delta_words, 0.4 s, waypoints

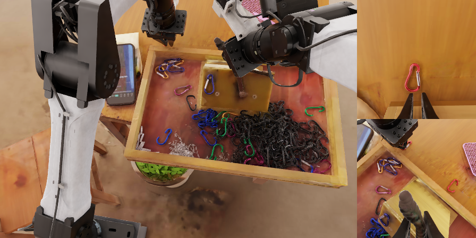R 76 440 337, -36 79 49, 83 3 55, 19. L -68 539 462, 1 99 10, 99 0 -17, 13. Camera 554, -7 92 40, 100 8 0

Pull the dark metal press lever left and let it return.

R right 20 up 13 near 14 tipaway 1 cw 5 tipleft 4 open 10 L right 14 up 88 near 50 tipaway 17 cw 29 tipright 3 close 1
